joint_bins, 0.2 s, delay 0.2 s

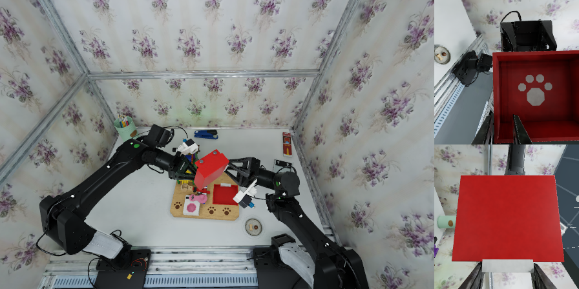R joints 14 57 27 58 -60 -70, 215 -101 362, 22 95 23, -14 -20 97, 49. L joints -29 88 83 -54 74 -28, 198 7 335, -35 -91 -24, -15 -19 97, 22. Camera -127 -60 887, 64 -1 -77, -1 -100 0

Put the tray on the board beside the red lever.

128 128 128 129 128 128 18 124 126 123 142 126 117 62
